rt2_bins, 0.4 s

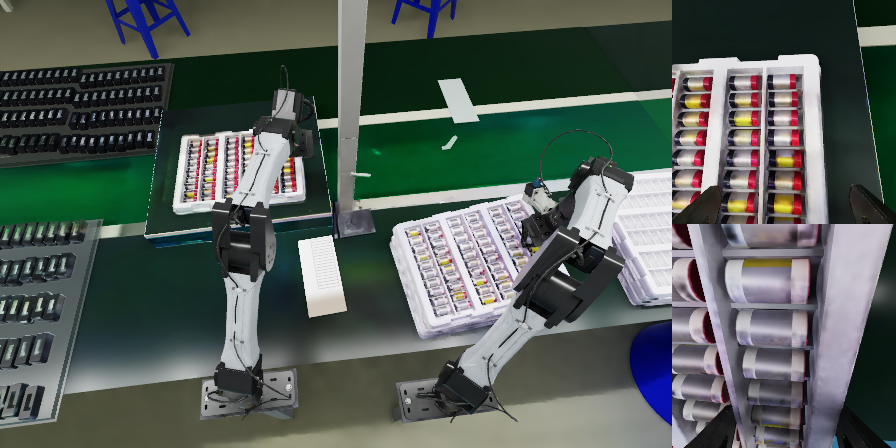R 332 -451 121, 3 2 -100, 25 -97 -1, 67. L 588 166 155, 58 14 -81, 13 -99 -8, 87. Camera -85 22 897, 51 1 -86, 1 -100 0

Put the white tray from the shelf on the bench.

0 128 128 129 128 128 127 184 128 128 128 128 129 128 17
